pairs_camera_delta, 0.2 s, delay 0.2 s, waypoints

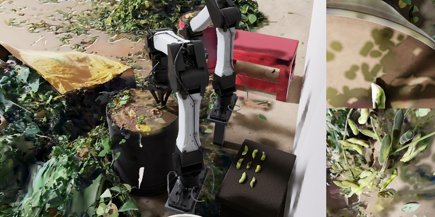R 139 -147 1598, 2 83 56, 77 35 -54, 27. L -7 -26 1209, 1 83 56, 73 38 -57, 22. Camera 1048, 0 -80 -60

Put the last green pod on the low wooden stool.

R: position x=-1 y=+0 z=+0 rotation rx=-0.4 ry=-0.4 rz=+0.2 grip=-1 | L: position x=+2 y=+13 z=+10 rotation rx=+1.5 ry=-0.9 rz=+0.2 grip=+1
